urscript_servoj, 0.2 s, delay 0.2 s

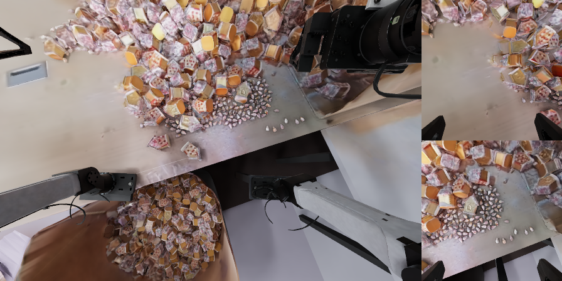R joints 17 77 99 -85 9 15, 269 -253 313, 48 -1 -88, 0 -100 1, 95. L joints 12 76 97 -83 6 12, 277 350 308, 47 0 -88, -3 -100 -1, 95. Camera 69 -57 528, 19 0 -98, 3 -100 1
servoj([0.3005, 1.3371, 1.7213, -1.4798, 0.1538, 0.2614]) # right
rq_move(0) # right
servoj([0.2111, 1.3311, 1.6943, -1.4501, 0.1078, 0.2161]) # left
rq_move(0) # left

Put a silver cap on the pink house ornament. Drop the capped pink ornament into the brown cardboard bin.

servoj([0.2814, 1.3290, 1.6258, -1.4569, 0.1297, 0.2499]) # right
servoj([0.1782, 1.2560, 1.5574, -1.3974, 0.1374, 0.2749]) # left
